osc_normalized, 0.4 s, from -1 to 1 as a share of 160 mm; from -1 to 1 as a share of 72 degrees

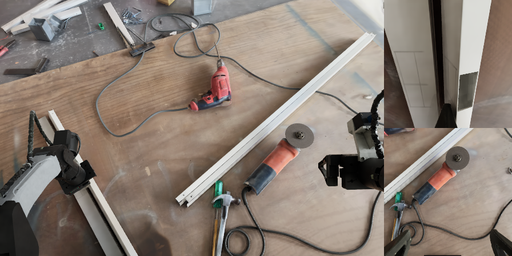R 270 -351 328, 48 1 -88, -1 -100 -1, 93. L 338 346 43, 1 2 -100, 58 -82 -1, 0. Camera 78 -15 865, 49 0 -87, -3 -100 -2

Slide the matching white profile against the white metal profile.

[0.000, 0.000, 0.000, 0.000, 0.000, 0.000, -1.00, 0.209, -0.194, 0.021, 0.095, -0.131, -0.003, 1.00]
